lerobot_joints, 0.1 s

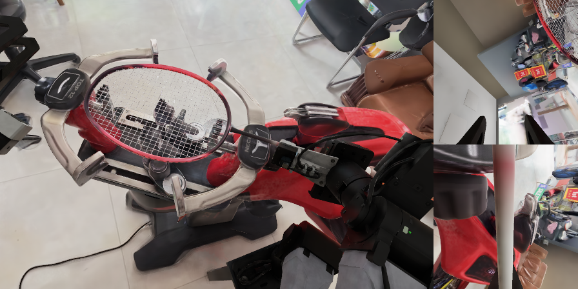R joints -54 20 29 -52 -21 -103, 157 -333 1076, 69 -34 -64, 53 -37 77, 5. L joints 3 89 49 58 78 100, 356 87 1228, 25 -97 4, 44 8 -89, 46. Camera 47 -6 1479, 39 -30 -87, -34 -92 17
{"right_j1.pos": -54.5, "right_j2.pos": 19.6, "right_j3.pos": 28.7, "right_j4.pos": -51.8, "right_j5.pos": -21.1, "right_j6.pos": -102.8, "right_grip.pos": 6, "left_j1.pos": 3.5, "left_j2.pos": 89.3, "left_j3.pos": 49.0, "left_j4.pos": 58.1, "left_j5.pos": 77.9, "left_j6.pos": 99.8, "left_grip.pos": 50}

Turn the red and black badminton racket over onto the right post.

{"right_j1.pos": -51.0, "right_j2.pos": 19.4, "right_j3.pos": 26.9, "right_j4.pos": -49.7, "right_j5.pos": -18.2, "right_j6.pos": -99.7, "right_grip.pos": 0, "left_j1.pos": 3.5, "left_j2.pos": 89.3, "left_j3.pos": 49.0, "left_j4.pos": 58.1, "left_j5.pos": 77.9, "left_j6.pos": 99.8, "left_grip.pos": 51}
